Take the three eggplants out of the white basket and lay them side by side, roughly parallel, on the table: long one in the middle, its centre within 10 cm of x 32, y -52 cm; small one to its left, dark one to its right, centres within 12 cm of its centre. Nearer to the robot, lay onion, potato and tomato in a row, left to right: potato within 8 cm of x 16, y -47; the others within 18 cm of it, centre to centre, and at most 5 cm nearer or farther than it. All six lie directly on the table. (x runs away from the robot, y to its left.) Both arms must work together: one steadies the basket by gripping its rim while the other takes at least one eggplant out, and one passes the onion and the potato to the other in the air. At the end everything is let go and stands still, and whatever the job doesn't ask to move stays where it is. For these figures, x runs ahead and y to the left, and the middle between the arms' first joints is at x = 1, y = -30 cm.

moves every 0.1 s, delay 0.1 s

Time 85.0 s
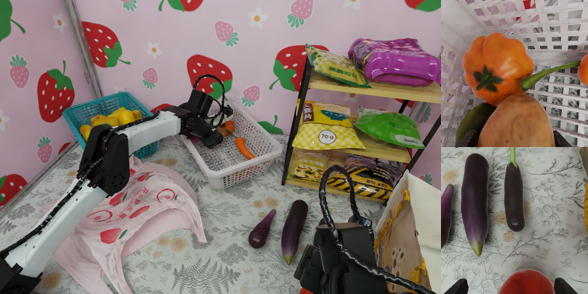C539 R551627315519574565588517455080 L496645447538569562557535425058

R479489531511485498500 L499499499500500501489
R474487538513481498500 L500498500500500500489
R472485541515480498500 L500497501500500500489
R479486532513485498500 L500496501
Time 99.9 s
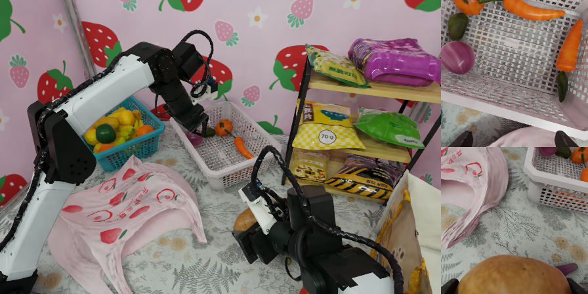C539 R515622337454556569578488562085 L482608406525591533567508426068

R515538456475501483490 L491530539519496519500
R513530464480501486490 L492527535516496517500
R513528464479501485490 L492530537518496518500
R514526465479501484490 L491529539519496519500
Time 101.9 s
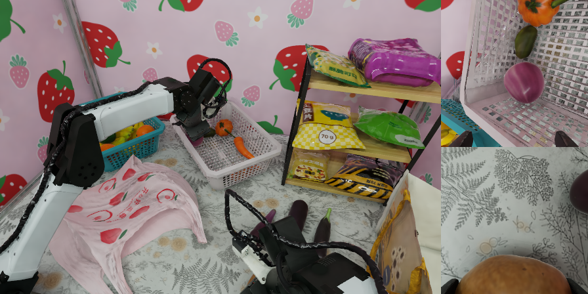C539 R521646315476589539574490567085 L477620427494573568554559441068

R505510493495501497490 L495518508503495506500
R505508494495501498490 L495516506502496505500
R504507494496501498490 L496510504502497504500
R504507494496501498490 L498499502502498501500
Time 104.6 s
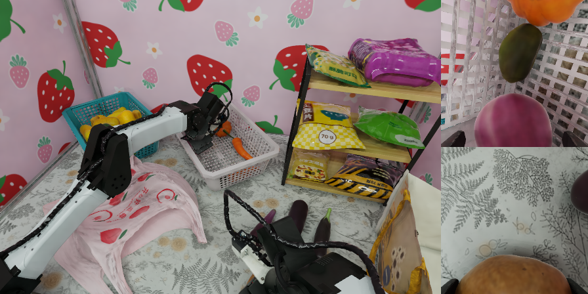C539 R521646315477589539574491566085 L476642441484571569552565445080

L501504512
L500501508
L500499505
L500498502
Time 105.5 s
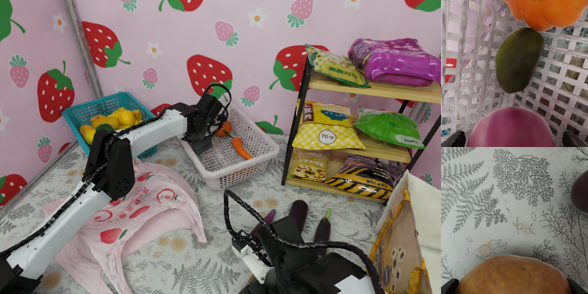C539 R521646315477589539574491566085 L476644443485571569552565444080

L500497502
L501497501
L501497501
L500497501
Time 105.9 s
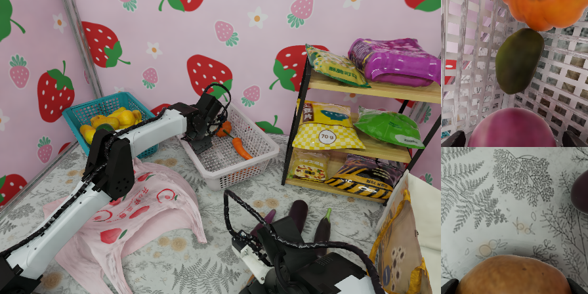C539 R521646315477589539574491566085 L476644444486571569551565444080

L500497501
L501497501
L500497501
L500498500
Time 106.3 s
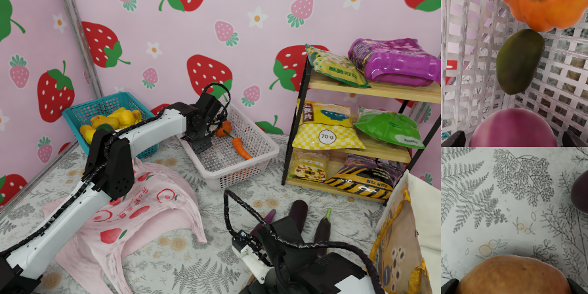C539 R521646315477589539574491566085 L476643444487571569552564444080

L500503499
L500504498
L500503499
L500503499
L499504498
L497505497
L496504497
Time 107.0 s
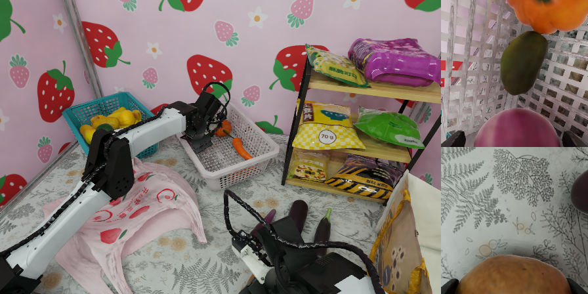C539 R521646315477589539574491566085 L476643444487571569552564444080

L495501497
L496500497
L496501497
L496501497
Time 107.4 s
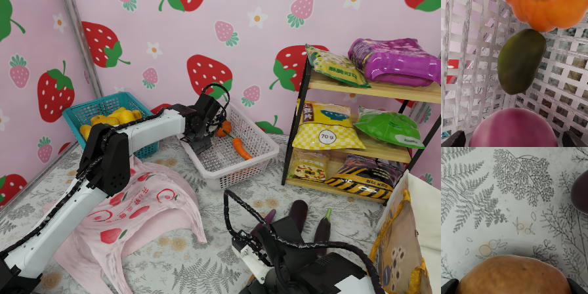C539 R521646315477589539574491566085 L476644444487570570552565445080

L496501497
L496501497
L496501497
L496501497
L496501497
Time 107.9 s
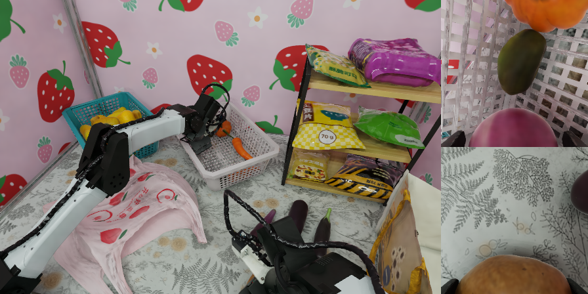C539 R521646315477589539574491566085 L476644444487570570552565445080

L496501498
L497501498
L497501498
L497501498
L497501499
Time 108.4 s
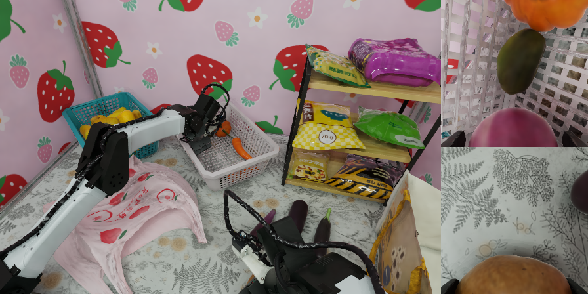C539 R521646315477589539574491566085 L475644443487570570552565444080

L498501499
hold
hold
hold
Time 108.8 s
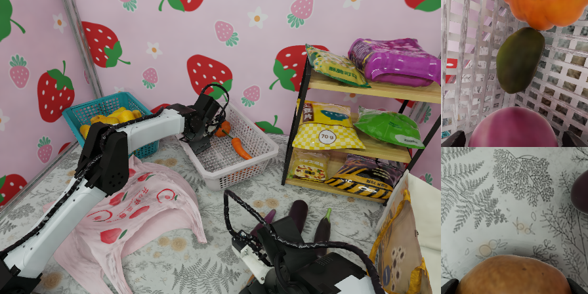C539 R521646315477589539574491566085 L475644443487571569552565444080

R501501499500500500514 L500500500500500500472
R501501499500500500506 L500499500500500500472
R500501499500500500506 L502497502501500499486
R497496504 L504495503502500498489
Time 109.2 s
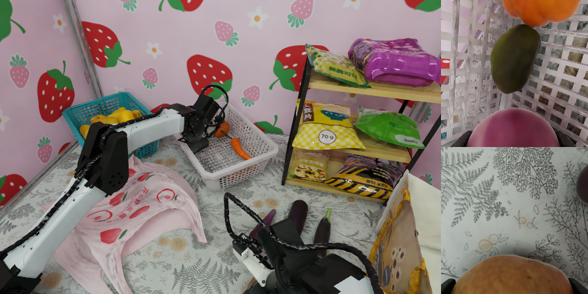C539 R522648313478591536574491566090 L474645442485572568551564443064

R495481509505500503500 L504494503503500498489
R494469511506500504500 L504492504503500498489
R493455510507500505500 L505492504503500498490
R491443510508500506500 L504492504503500498490
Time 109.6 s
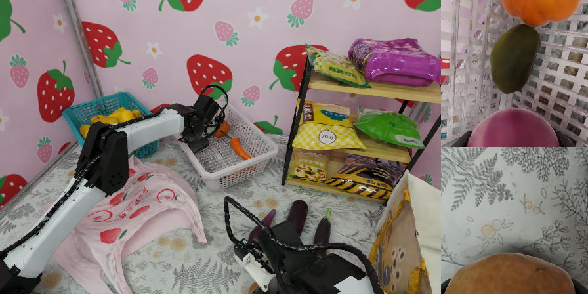C539 R523648311480592533574492567090 L474645442485572568551564443064

R492445507508500506500 L504491504503500498490
R489452515509500511500 L505491504503500498490
R484459523512500516500 L505490504503500498490
R484467523511499515500 L505490504503500498490
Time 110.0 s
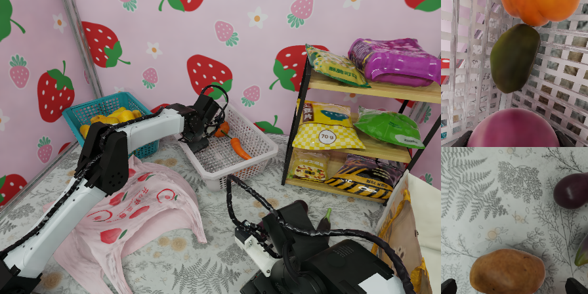C539 R522635313476589539575492566090 L474645442485573567551564442064

R478462533516498518500 L507481506506500496490
R472455543520498522500 L508471508508500495490
R470452548522498524500 L509457509510500493490
R470451549523498523500 L510442510512500491490
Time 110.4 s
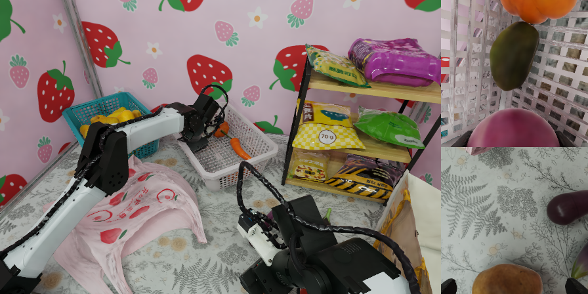C539 R519631318466583544577498563090 L473644442485573567550564442064

R471451547523498522500 L511428510514500490490
R473450546523498522500 L513418504516500489490
R479456536519498518500 L512430503514500490490
R480457535519499518500 L512434496513500490490
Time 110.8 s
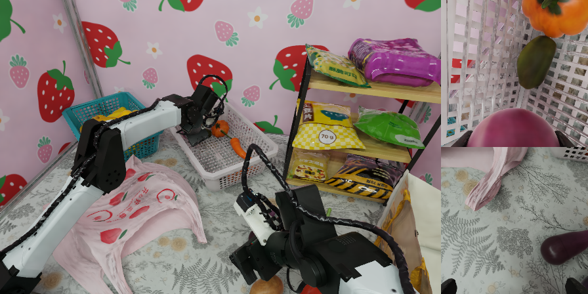C539 R514626328455572553577502563090 L474634442487570570553564445064

R479458535519499518500 L513440492513500491490
R482460530518499516500 L513456493511500493490
R480460534519499518500 L518458486506500488490
R478456540521499521500 L521459479501500482490
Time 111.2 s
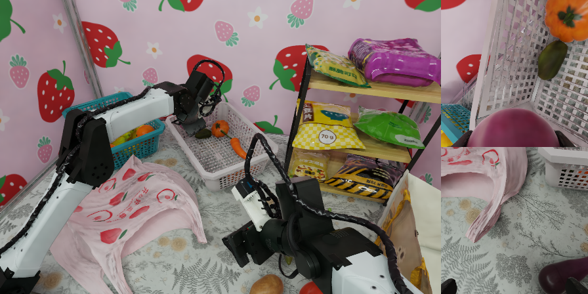C539 R510622335448563558577505563090 L473623439490568572556564447064

R480458536519499519500 L518465480499500484490
R480453539521499521500 L518466473496501481490
R478446541524499524500 L519468467493501480490
R481450536522499521500 L519473471494502482490
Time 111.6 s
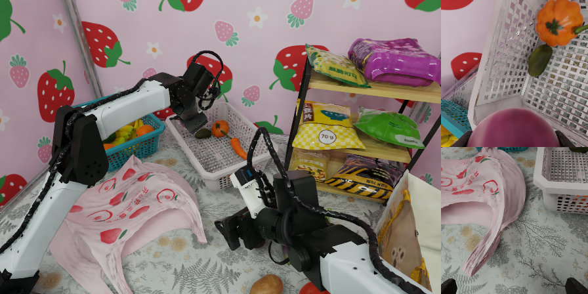C539 R506619343441551563577511563090 L475618433497573568564554445064

R480448536523499522500 L520473468493502481490
R479441539526499523500 L520477463491502479490
R483446532523499520500 L518482470493502483490
R485447526522499517500 L520479468492502481490
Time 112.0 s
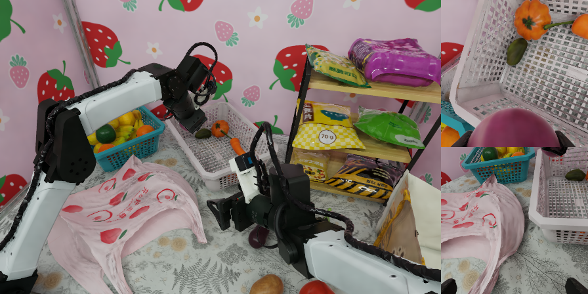C539 R501616354437536569577517562090 L476614423507581559571537440064

R487442522523499516500 L522477465492502478490
R489448517520498513500 L521479457489503476490
R491454512517498511500 L522476454488503475490
R492455507516498509500 L525473457489503473490
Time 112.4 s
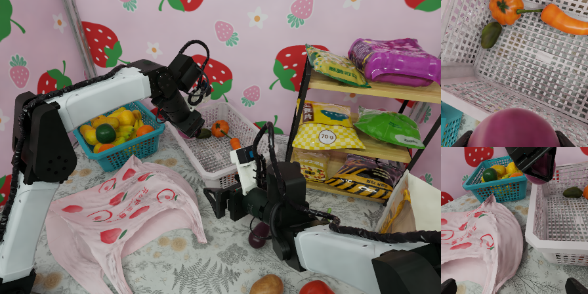C539 R500613359435525572576519562090 L477613411519586547576517438064

R493457506515498507500 L527474458488503472490
R494461505513498506500 L526478457488503472490
R494464505512497506500 L527479458488503472490
R494465504512498505500 L527478460488503471490
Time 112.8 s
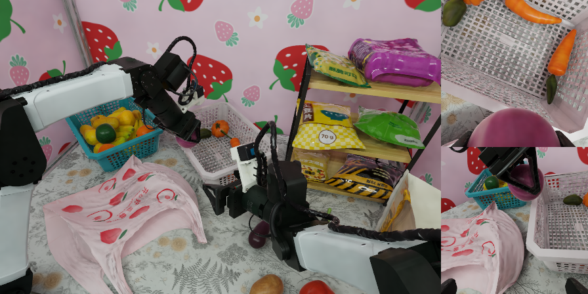C539 R499610360434521573575519563090 L478611397535588532578491438064

R496470504511498504500 L527476464490503472490
R498480502508499503500 L526476475494503476490
R499488501505500502500 L524477480496503478490
R500494500 L523478483498504480490
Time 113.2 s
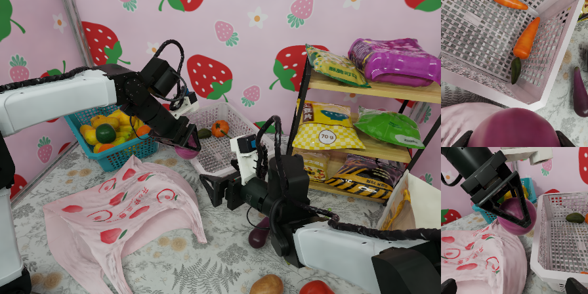C539 R498603361432512573573516566090 L480609385551584519575468443064

R501498500 L521481484498504482490
L520480486499504483490
L519479490501504484490
L518480493503504487490
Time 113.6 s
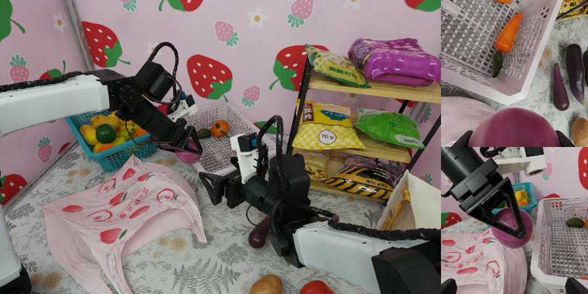C539 R497602361432510573573516566090 L482609380559580513572456446064

L517480494503504488490
R501502500 L517481494503504488490
R501503500 L515482492502504488490
R501503500 L515482491502504488490
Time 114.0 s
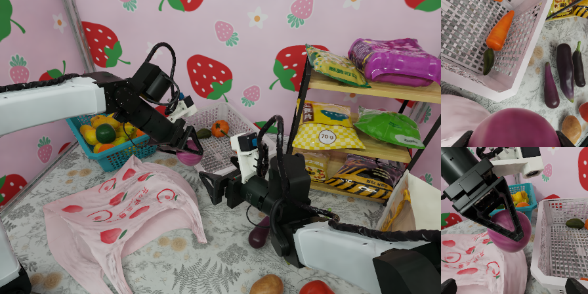C539 R497602361432509573573516566090 L483608377562577511570451448064

R500503500 L515482494504504488490
R500503500 L515482497505504490490
R500503500 L515482500506504491490
R500502500 L515483501506504491490
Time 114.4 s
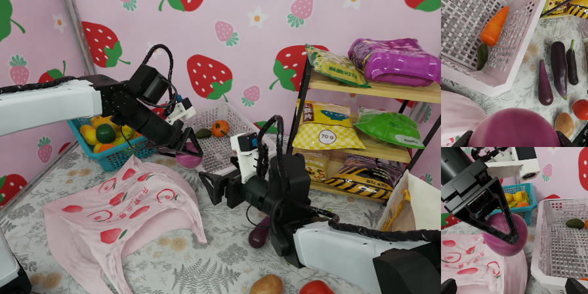C539 R497602361432509573573516566090 L483608375565576509569447450064

R500502500 L515483501506504492490
R500502500 L515483501506504492490
R500502500 L513485501506503493490
R500502500 L510487501505503494490
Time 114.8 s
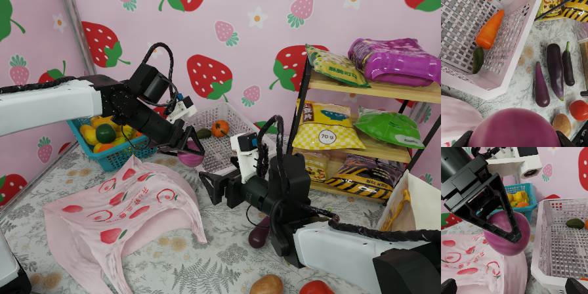C539 R497602361432509573573516566090 L484607376567573509566446448064

R500502500 L506491501504502496490
R500502500 L502497501
hold
L499503500
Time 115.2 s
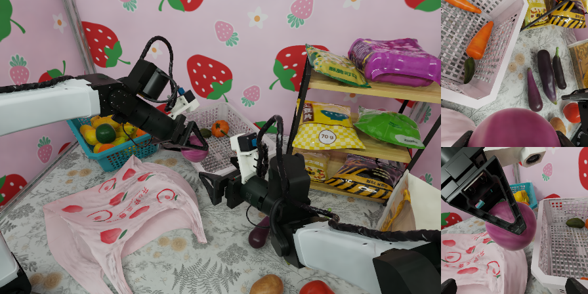C539 R497602361432510573573516566090 L487603376571570511563445445064

L499503499
L499502499
L499502500
L499502500
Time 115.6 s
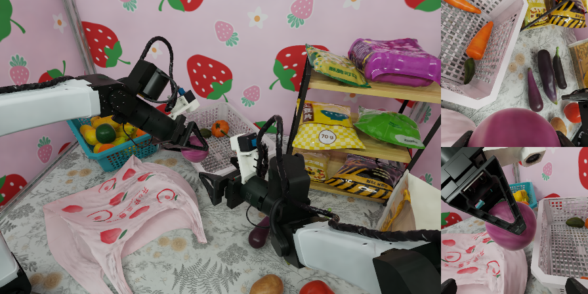C539 R497602361432510573573516566090 L487603376571570511562445445064

hold
L499502500
L499502500
L499502500
R499500502502500498500
R497500504505500497500
R493499509511500494500
R490498515517500492500
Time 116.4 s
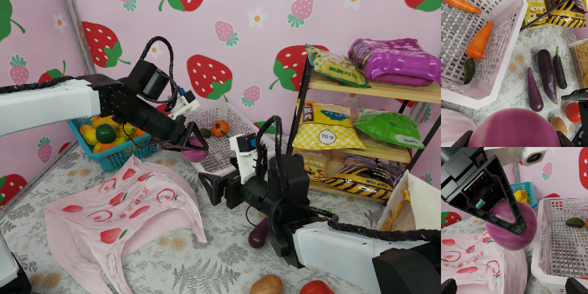C539 R497603361432510573573514567090 L487603376571570511562445444064

R488494518523500491500
R487486520528500490500
R484479524525501493500
R483476525520501496500
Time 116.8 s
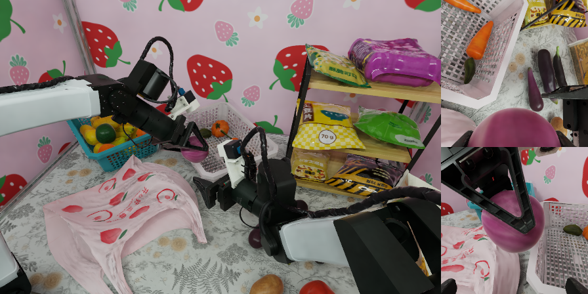C539 R493607365432508573573499569090 L487603376571570511562445444064

R484477523515501498500
R487483520511501499500
R490489516508501499500
R491492514506501500500
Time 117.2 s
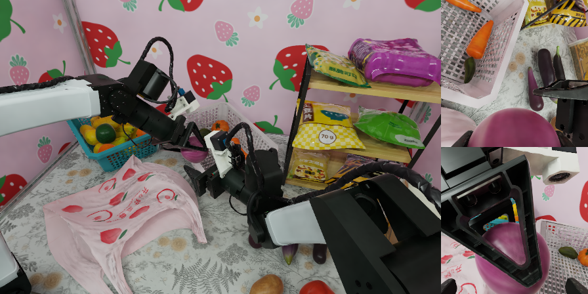C539 R487603371431501573572489568090 L487604376571570511562445445064

R493493512505501500500
R493492511505501500500
R494492511504501500500
R494493511504501500500
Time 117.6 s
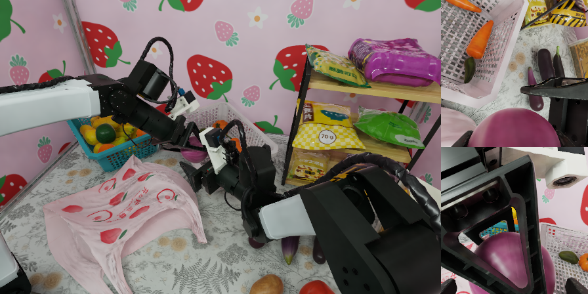C539 R485603374432500573572488568090 L487604376571570511562445445064

R494495510503501500500
R496498508
R498498506
R499498505
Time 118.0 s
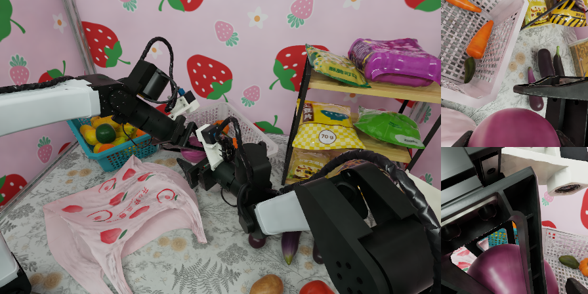C539 R483602376432499573573488568090 L487604376571570511562445445064

R500498505
R500498504
R499498504
R500498504
R500497503
R500497501
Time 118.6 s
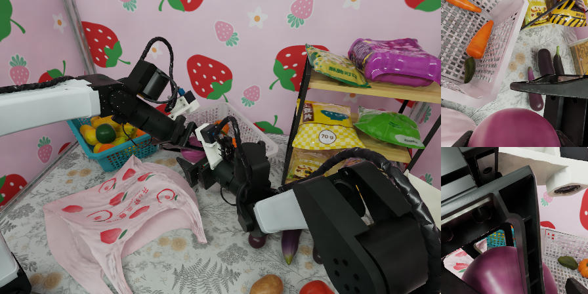C539 R483602377432499573573487567090 L487604376571570511562445445064

R501497500
R501498500
R501498500
hold
hold
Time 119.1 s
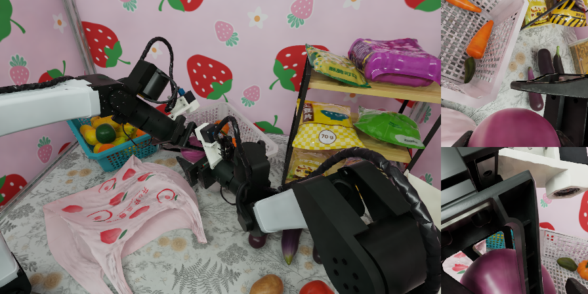C539 R483601377432498573573486567090 L487604376571570511562445445064

hold
hold
R500500499500500500461
R500500500500500500461
R500500500500500500479
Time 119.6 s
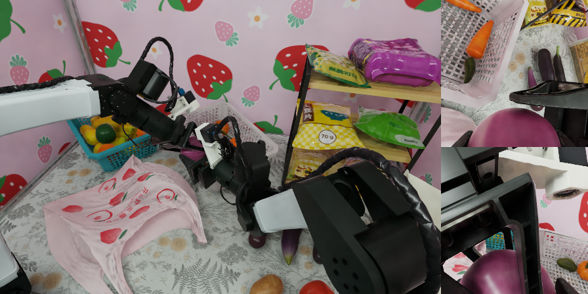C539 R483601377432498573573486567069 L487603376571570511562445444064

R500500500500500500488
R500500500500500500488
R500500500500500500488
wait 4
L500501499499499500514
L500501499499499500513
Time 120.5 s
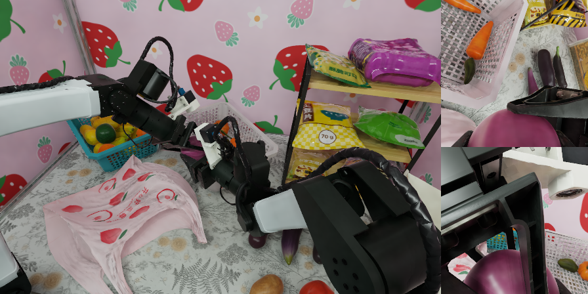C539 R483601377432498573573486567064 L487603376571570511562445444065

L500500500499499500510
hold
hold
hold
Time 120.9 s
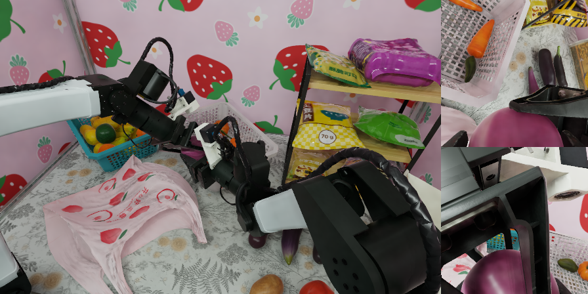C539 R483601377432498573573486567064 L486604376570570511563445445076

L493492499
L485484498
L475475496501500500500
L468463495502499499500
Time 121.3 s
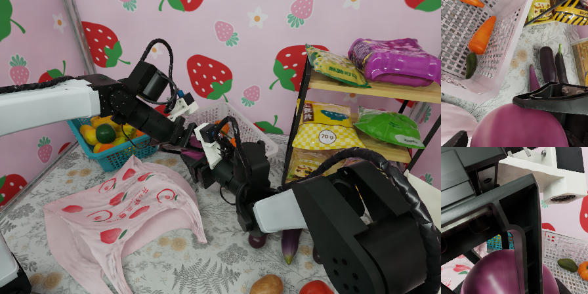C539 R482601377432498573572486568064 L485604375569571509564445447076

L465455496503498499500
R509501494 L466462506504490502500
R515501487 L470474512503484504500
R519506473495501496490 L478491517502480507500
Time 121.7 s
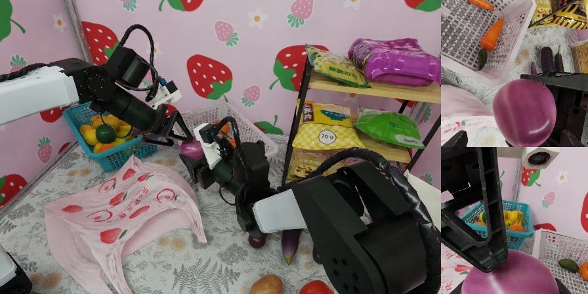C539 R483602376432498573573486567064 L476596375568572513568446451076

R518506461491500492490 L482498523501477507500
R513502464491499492490 L487497522502481505500
R509512463487498490490 L491500523502480505500
R507531461481499487490 L495503525502479506500
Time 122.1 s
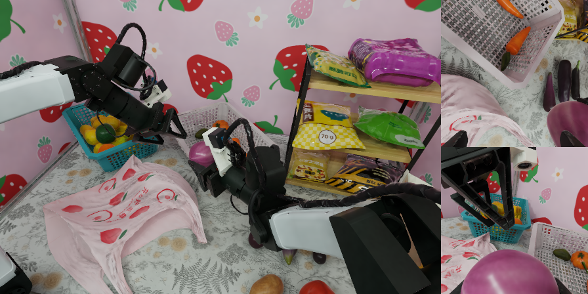C539 R489598368433502574573485566064 L471598380558578524580451465076

R506540463480499486490 L498503524502481505500
R506541460479499485490 L501505526502481505500
R505542457478499484490 L502506527503479505500
R505540461480500486490 L503502525504482504500
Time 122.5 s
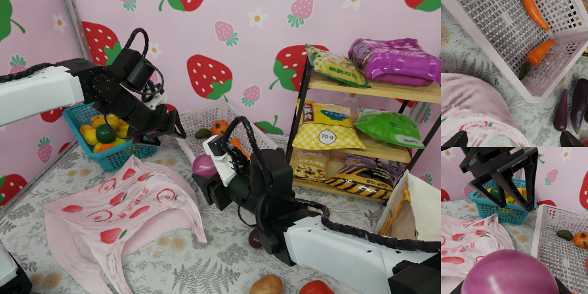C539 R491602358434518573572486568064 L469603385546583532589458481076

R506541458479500485490 L504503526503480504500
R507545457477500484490 L503504528503478504500
R507542461479500485490 L503501525504481504500
R508542459479500485490 L501506524503480505500
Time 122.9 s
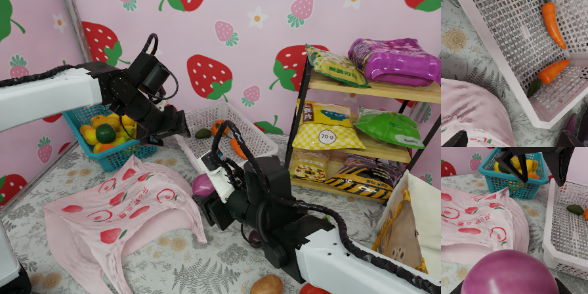C539 R492607348437536569570488570064 L470607391534585539593464498076

R508542457478501484490 L501508525502478506500
R507535463481501486490 L500505521502482505500
R508533461480501486490 L498509521501480507500
R509532461480502485490 L496511520500478508500
